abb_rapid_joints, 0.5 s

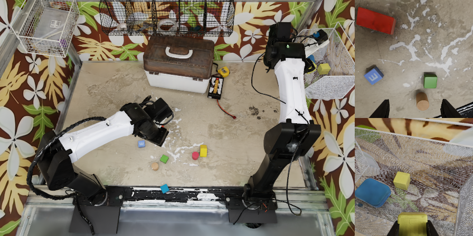R joints -3 105 117 -68 60 48, 398 -468 350, 22 -88 -43, -96 -28 9, 29. L joints -49 88 70 -60 -2 -23, 212 73 131, 15 -12 -98, -43 -90 4, 53. Camera -134 -34 925, 48 3 -87, 2 -100 -2
T_ROB_R: MoveAbsJ [-3.5,105.3,117.2,-68.4,60.2,48.0], vmax, fine, tool0;
T_ROB_R: g_MoveTo 28.5;
T_ROB_L: MoveAbsJ [-49.5,88.5,70.4,-60.1,-2.1,-23.4], vmax, fine, tool0;
T_ROB_L: g_MoveTo 53.2;

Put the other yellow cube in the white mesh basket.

T_ROB_R: MoveAbsJ [-13.3,106.6,112.7,-51.1,63.6,41.9], vmax, fine, tool0;
T_ROB_R: g_MoveTo 0.0;
T_ROB_L: MoveAbsJ [-56.0,100.0,71.0,-60.0,-0.3,-29.1], vmax, fine, tool0;
T_ROB_L: g_MoveTo 53.6;
